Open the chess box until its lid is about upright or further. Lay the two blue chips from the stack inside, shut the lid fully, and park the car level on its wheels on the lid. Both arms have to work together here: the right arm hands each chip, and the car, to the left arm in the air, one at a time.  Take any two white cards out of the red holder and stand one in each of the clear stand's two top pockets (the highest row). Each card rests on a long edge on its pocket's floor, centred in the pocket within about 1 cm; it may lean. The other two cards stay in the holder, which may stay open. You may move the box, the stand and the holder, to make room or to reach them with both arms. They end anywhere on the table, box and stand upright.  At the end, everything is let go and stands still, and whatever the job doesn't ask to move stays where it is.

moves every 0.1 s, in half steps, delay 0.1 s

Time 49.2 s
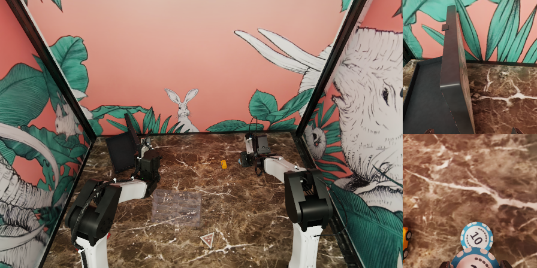C546 R545706407481575563598507521038 L431692404462529588592520534056

R448486471493450488500 L562452459509532456500
R444486466493444488500 L569438461511534451500
R442488460494442489500 L569444457508534448500
R436490456494440489500 L570456454504534449500
R433488453495438491500 L571462451500534449500
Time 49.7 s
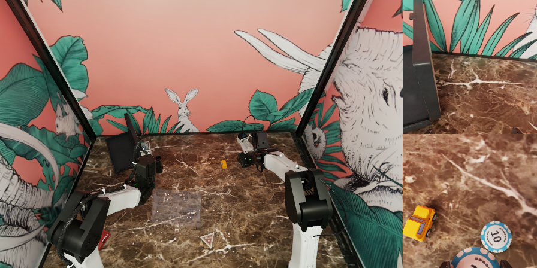C546 R539702404469578555588501548038 L442686396487533593599495515056

R432486451495438493500 L572462447496534450500
R434488450496438495500 L571460445493534449500
R435490448496438495500 L570460441493534449472
R434492446494438496500 L569462440492534450472
R434496444495438498500 L568466438488534451485
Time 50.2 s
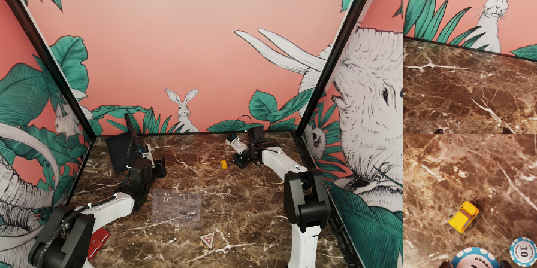C546 R530696399455578543566496575038 L453682386515537592595468497029

R433500442494438500500 L568464436486536452500
R435510437494438500500 L566462432484536453500
R437514436493438503500 L567464429482536453500
R437512434493438505500 L567464428478534455500
R435508435494438507500 L566466426477534455500
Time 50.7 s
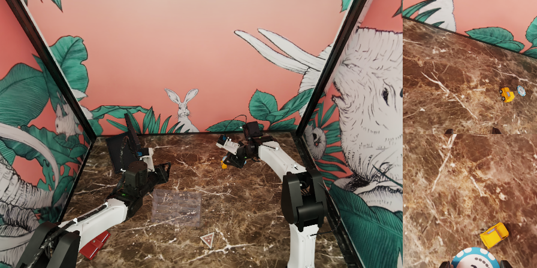C546 R520691392443576529537492593038 L464677376543538582581444484028

R437506434495440508500 L563466423475534456500
R436504432495440510500 L559466420475536456500
R437502430496440512500 L559466418474536459500
R437500430497440514500 L559466418472536459500
R439498429497442516500 L542470437480526469500
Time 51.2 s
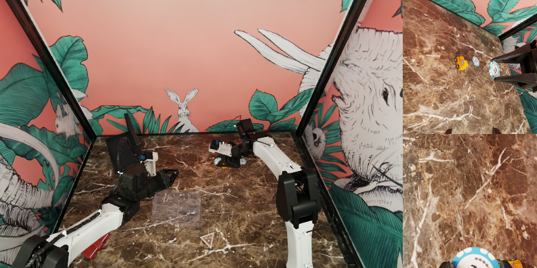C546 R511686385432572513504487599038 L475673363567537565562424480028

R438498427497442516500 L525476458486518480500
R440496427498444518500 L512482474494510489500
R440494427497444520500 L506482483497506493500
R442492426498446524500 L504480488502502493500
R442490426497446525500 L503478490502502495500
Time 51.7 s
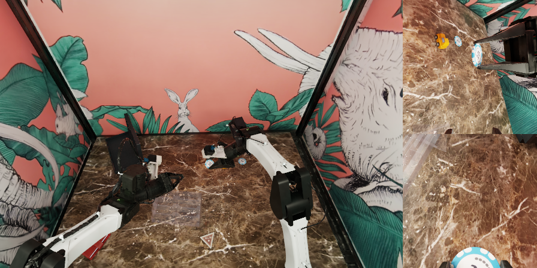C546 R502680378424564496474475593038 L478673359573536558555418482028

R446490426497452525500 L502480493
R451490433497456525500 L502488495
R459494437493464522500 L503496497
R471502451489474515500
R475506456488480513500
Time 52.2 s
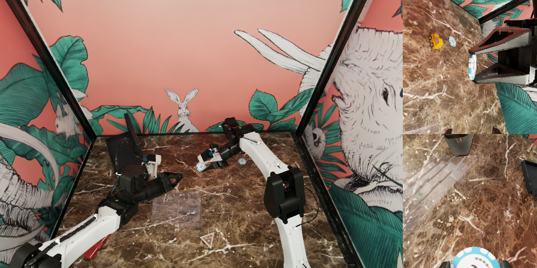C546 R495675372419555482457463582038 L478670358574534558553418480028

R477508457487482511500
R475510458486482509500
R475510458485482510500
R474508461485484510500
R477510462484484508500
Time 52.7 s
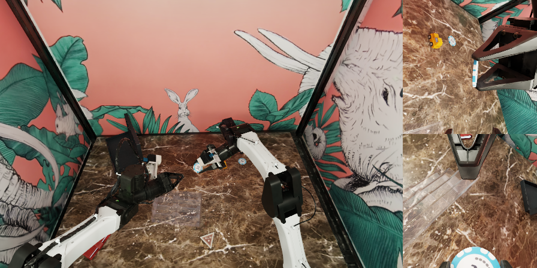C546 R492674369417551477453457577038 L478670358574534557553418480028

R479510463484486508500
R483512466482488505500
R488516468482492503500
R489518472481494501500
R490520474480496499500
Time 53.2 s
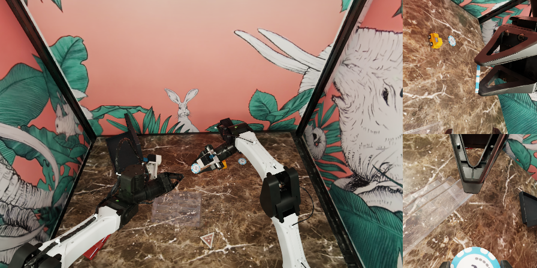C546 R491672368416549475451454574038 L478670358574534557553418480028

R490520474478496500500
R490520474478496500500
R491520478480496499500
R496516484487498499500
R499508492493500498500
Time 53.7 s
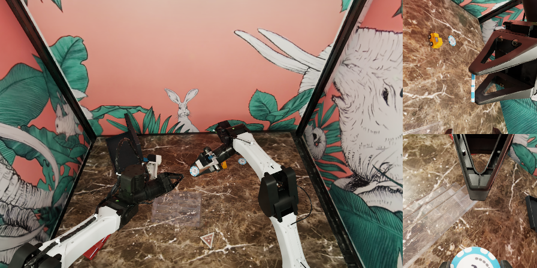C546 R490675365417547469449460576038 L478670358574534557553418480028

R500500496
hold
R502496499
R500494500
R500494500
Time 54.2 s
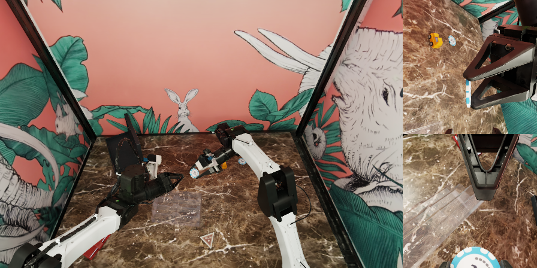C546 R490676364417546468449461577038 L478670358574534557553418480028

R500494500
R500494500
R500494500
R501492502
R500492500
R500492500
R500492500
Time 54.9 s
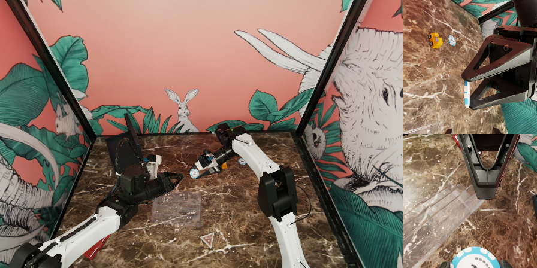C546 R490676364417546468449462577038 L478670358574534557553418480028

R500492500
R500494500
hold
hold
hold
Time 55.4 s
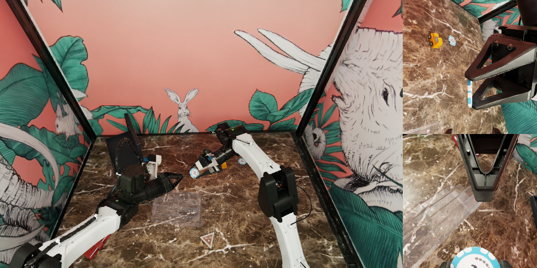C546 R490675364417546469449461577038 L478670358574534557553418480028

L516506513
L528512524
L538518533
L527510532
L524494534505496496500
L521482533506496493500
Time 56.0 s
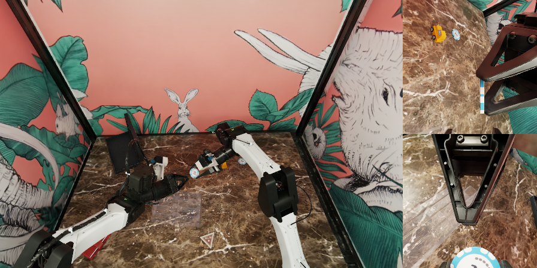C546 R490675364417546469449461577038 L483676360574537556555418481028

L524484534504496494500
L523490532502498495500
L520492529
L519492527
L519494527
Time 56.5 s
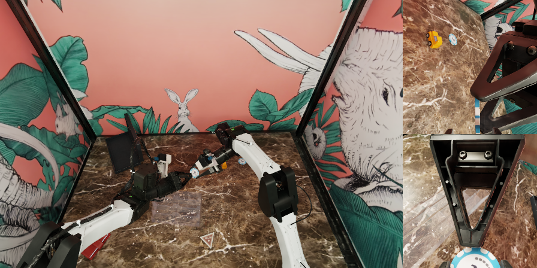C546 R490675364417546469449461577038 L486676363575536556554418480028

L518492525
L513492523
L510490520
L509488518
L506488517
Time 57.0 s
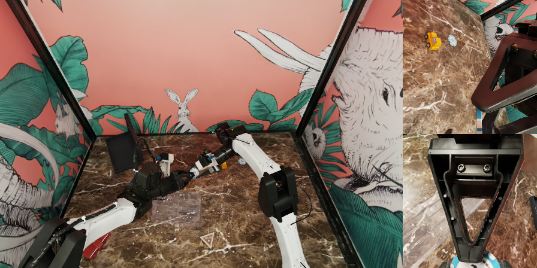C546 R490675364417546469449460577038 L487677364575535556554418480028

L506490517500496496472
L506490515499498496472
L505492513499498498490
L502498510
R500502494 L500498506
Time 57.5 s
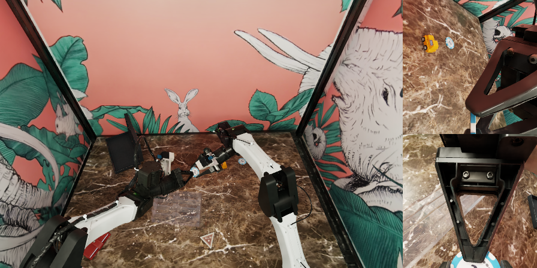C546 R490675365417547470450459576038 L488676365575535557553417480002

R497500493 L500498504
R497500493 L500498504
R497500493 L500498504
R497500493 L500498504
R497500493 L499498503
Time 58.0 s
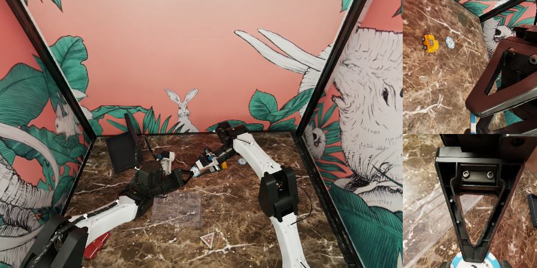C546 R490675366417547470450459576038 L489676365575535556553418481002

R497500493 L497498503
R497500493 L499498503
R497500493 L499498503
R497500493 L499498503
R497500493 L499498503
R498500494 L499498503
R498500494 L499498503
R498500494
R498500494 L497498503
R498500494 L499498503
R498500494
R498500494
R498500494 L499498503
R498500494496498501518 L499498503
R498500494496498501518 L499498503
R500502500498498501511
R510506520504504500500 L500498496
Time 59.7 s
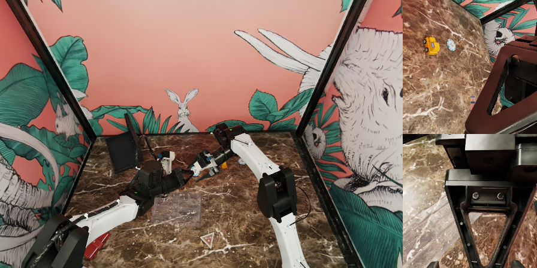C546 R488674361418546466447463577055 L489675366574535558554418481002

R513510527507504502500 L502500493
R512512525506504500500 L501502491
R508512521506504500500 L501502491
R506512521504504500500 L501502491
R531500531504506499500 L502504493
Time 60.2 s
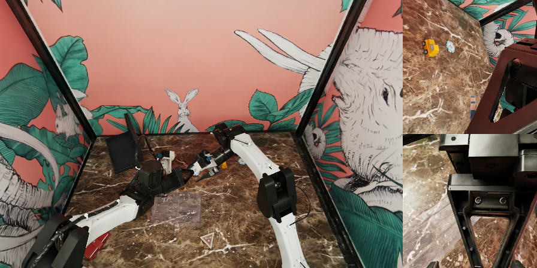C546 R489673362418546467448461576055 L489675366574534558554418480002

R554490535500506496500 L500504494
R561484532500504496500 L500502494
R555498520492510486500 L475494480
R541518506485514478500 L450486465
R529530502481516473500 L437484458
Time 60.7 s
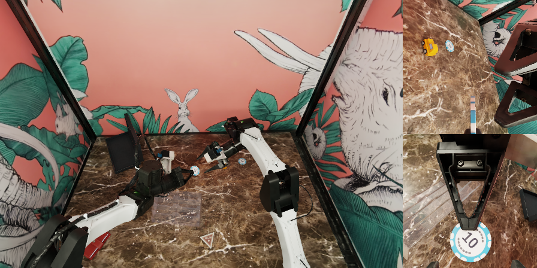C546 R498671370416547473453461579055 L486673365574533558553418480002

R532538511481524467500 L430500479489488500498
R538536520484530463500 L431524505478478500498
R544536530486536463500 L427548528470470501498
R548524535492540462500 L422558538463464499498
R537506529499532470500 L441550531470470499498
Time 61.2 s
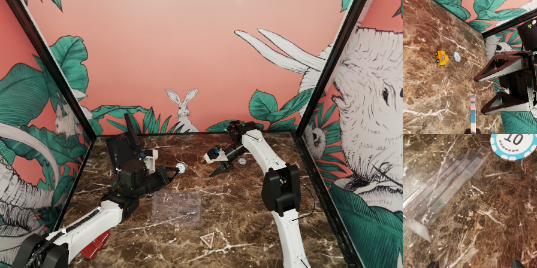C546 R504681373422558477461484591055 L472671367567535565554416489002

R535502530500534472500 L443548537471468498498
R535506531501536474500 L440542544471464498498
R532506528502532476500 L445532542475468497498
R536508533502536476500 L438532545477464496498
R538508537503538475500 L432536545474462495498
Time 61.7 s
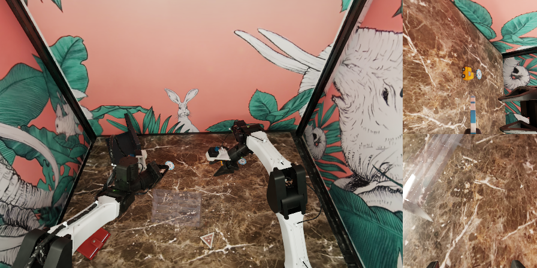C546 R509686377428568487476493597055 L462676374555542572553416509002

R533502530505534479500 L442534539477466496498
R534500534506538481500 L435536542477464496498
R536500538506542481500 L433536543477462496498
R532496535506536483500 L439534536479466495498
R536496540508540482500 L433538538479462495498
